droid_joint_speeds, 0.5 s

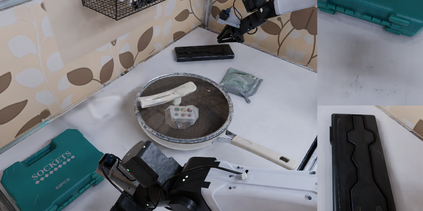R joints -17 125 92 -17 -33 -49, 550 -377 83, 67 37 -64, 62 -76 20, 15. L joints 12 73 40 -19 -2 -2, 323 381 100, 60 16 -78, 26 -97 0, 94. Camera 79 538 673, 48 -53 -70, -74 -67 0

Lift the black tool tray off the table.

[0.03, 0.14, 0.14, -0.03, -0.09, -0.08, 0.00, 0.00, 0.00, 0.00, 0.00, 0.00, 0.00, 0.00]
